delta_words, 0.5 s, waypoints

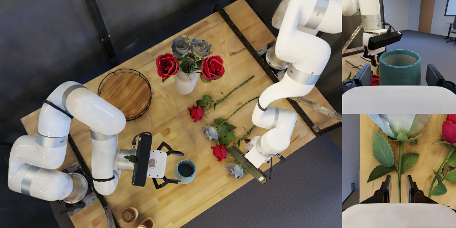R 348 1213 179, 0 100 0, -70 0 72, 28. L 43 1064 103, 99 3 -13, -13 0 -99, 88. Camera 1258, 0 96 28, 100 0 0

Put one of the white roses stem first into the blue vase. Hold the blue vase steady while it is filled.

R down 8 tipaway 0 close 1 L right 9 down 4 near 2 tipaway 0 open 1
